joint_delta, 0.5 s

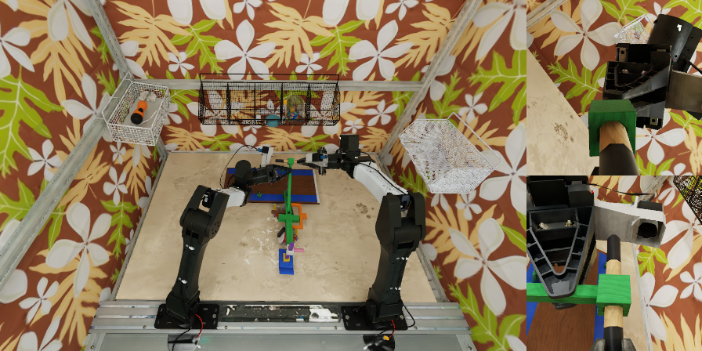R joints 7 117 97 -17 -63 -72, 493 -91 221, 24 93 -29, 81 -3 58, 11. L joints -22 130 81 62 57 -67, 465 -40 198, 18 -98 12, -54 0 84, 12. Camera -109 64 874, 63 0 -78, 0 -100 1

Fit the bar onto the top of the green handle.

R490502514472499490489 L505498504500503508488
